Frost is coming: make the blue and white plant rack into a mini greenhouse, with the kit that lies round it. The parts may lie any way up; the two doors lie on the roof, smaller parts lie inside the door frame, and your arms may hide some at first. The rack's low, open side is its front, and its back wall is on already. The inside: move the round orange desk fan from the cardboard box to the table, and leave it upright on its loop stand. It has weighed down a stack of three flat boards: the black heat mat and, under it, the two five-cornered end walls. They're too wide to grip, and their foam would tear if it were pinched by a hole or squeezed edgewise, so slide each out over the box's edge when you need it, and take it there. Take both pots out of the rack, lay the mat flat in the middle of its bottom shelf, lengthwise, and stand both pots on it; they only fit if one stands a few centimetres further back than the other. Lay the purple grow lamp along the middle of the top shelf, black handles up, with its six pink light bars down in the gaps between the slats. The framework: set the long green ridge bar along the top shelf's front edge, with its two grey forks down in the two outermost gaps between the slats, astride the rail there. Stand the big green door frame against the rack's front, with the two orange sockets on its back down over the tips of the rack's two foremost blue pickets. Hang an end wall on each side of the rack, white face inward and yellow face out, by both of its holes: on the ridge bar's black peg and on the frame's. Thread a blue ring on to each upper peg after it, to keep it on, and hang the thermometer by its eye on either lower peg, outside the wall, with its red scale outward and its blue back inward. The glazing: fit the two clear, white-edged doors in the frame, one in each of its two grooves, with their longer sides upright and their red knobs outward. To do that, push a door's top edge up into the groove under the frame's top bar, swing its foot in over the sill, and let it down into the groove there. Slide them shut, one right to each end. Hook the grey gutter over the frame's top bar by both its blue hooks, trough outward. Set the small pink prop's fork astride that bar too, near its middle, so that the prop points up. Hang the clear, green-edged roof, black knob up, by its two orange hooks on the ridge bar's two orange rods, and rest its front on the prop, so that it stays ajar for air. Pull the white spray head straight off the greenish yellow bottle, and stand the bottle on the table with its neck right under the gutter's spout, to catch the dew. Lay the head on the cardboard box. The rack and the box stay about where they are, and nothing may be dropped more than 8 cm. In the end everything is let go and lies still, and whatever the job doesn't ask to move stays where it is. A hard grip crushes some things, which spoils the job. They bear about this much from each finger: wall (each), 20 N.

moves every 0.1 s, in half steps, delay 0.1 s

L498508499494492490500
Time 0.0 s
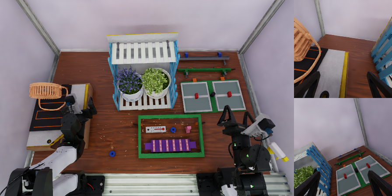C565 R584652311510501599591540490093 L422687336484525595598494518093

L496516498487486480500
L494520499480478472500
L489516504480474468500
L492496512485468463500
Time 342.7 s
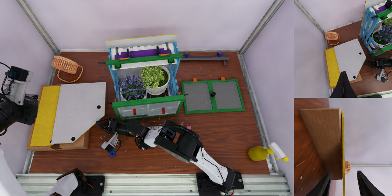C565 R442699309402500517500400501051 L416620307503567574595520477000

L558424477533528492500
L557426479533526492500
L553434479530524493500
L544452484523520494500
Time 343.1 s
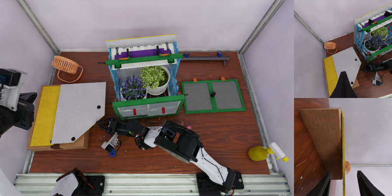C565 R442699309402500517500400501051 L422610304513555583594521472000

L537456485520518496500
L531460486519514498500
L523464489516512499500
L520470492513510500500
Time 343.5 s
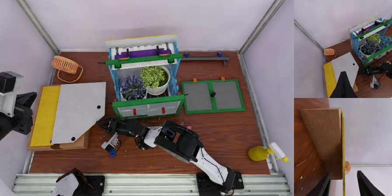C565 R442699309402500517500400501051 L427603301518547587592523469000

L518472491513510500500
L517476493512510499500
L516478495511508501500
L516478495511508501500
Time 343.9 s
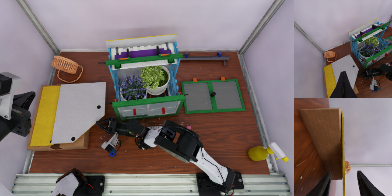C565 R442699309402500517500400501051 L428600299519543588592524469000

L515480496511508501500
L513484497509508500500
L510488498507506499500
L510488498506506501500
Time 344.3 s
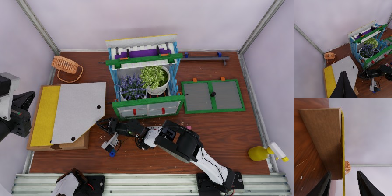C565 R442699309402500517500400501051 L429598299520541589591525468000

L509492500506506501500
L507492499506506501500
L506494501504504500500
L504496502
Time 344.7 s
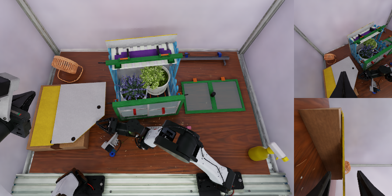C565 R442699309402500517500400501051 L430597299521540589591525467000

hold
hold
hold
hold
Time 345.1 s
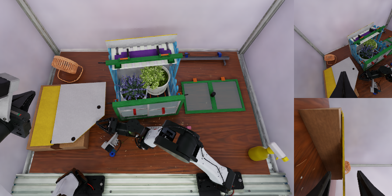C565 R442699309402500517500400501051 L430597299521539590591526467000

hold
hold
hold
R487504505
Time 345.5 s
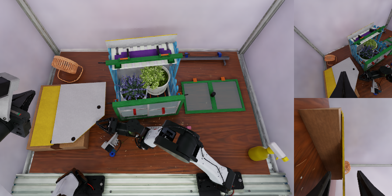C565 R442699309402500517500400501051 L430597299522538590591526467000

R473510509502502501500
R474508507
R472508506
R475506505
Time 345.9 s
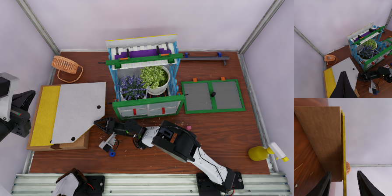C565 R439700309402498518502400500051 L430597299522538590591526467000

R471504508
R476504508
R480506508
R481506506
